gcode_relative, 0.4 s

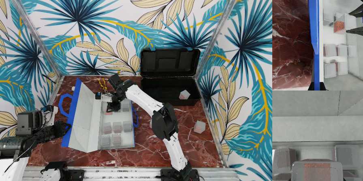R 340 92 153, -3 57 -82, 100 6 0, 51. L 176 248 245, 59 -34 -73, 7 -88 47, 5. Camera -111 -66 884, 62 -1 -78, 0 -100 1

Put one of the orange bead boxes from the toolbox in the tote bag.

T1 G91 G1 X0.0 Y0.0 Z0.0 A0.2 B0.0 C0.2 S39.4
T2 G91 G1 X0.0 Y0.0 Z0.0 A0.0 B0.0 C0.0 S0.0
